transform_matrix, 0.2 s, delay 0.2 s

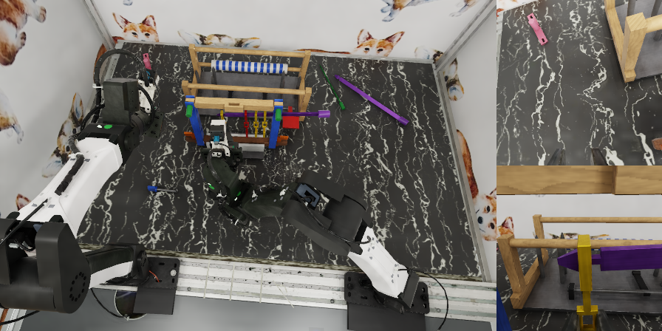R 366 126 124, 100 6 -1, 6 -100 4, 13. L 377 318 156, 71 8 -70, -12 -96 -24, 20. Camera -33 35 801, 40 3 -92, 8 -100 1
right matrix: 0.007 0.059 0.998 0.366 0.044 -0.997 0.059 0.126 0.999 0.044 -0.009 0.124; gripper: 0.013
left matrix: 0.691 -0.120 0.713 0.377 -0.253 -0.964 0.083 0.318 0.677 -0.238 -0.696 0.156; gripper: 0.020

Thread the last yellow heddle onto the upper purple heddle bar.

right matrix: 0.002 0.068 0.998 0.367 0.037 -0.997 0.068 0.106 0.999 0.037 -0.004 0.126; gripper: 0.000
left matrix: 0.692 -0.120 0.712 0.377 -0.253 -0.964 0.083 0.318 0.676 -0.238 -0.697 0.156
